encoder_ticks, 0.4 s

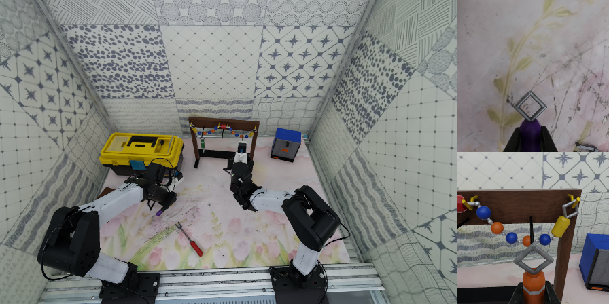R joints 37 101 51 50 47 0, 443 -118 237, 99 -16 -1, -16 -99 0, 15. L joints -16 88 52 -34 7 19, 310 191 70, 27 -24 -93, -60 -80 4, 16. Camera -97 -28 876, 64 -4 -77, -4 -100 2
2468,3195,2626,2616,2582,2051,15,1868,3053,2641,1667,2133,2266,16

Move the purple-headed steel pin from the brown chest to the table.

2468,3195,2626,2616,2582,2051,0,1719,3105,2662,1713,2080,2137,1
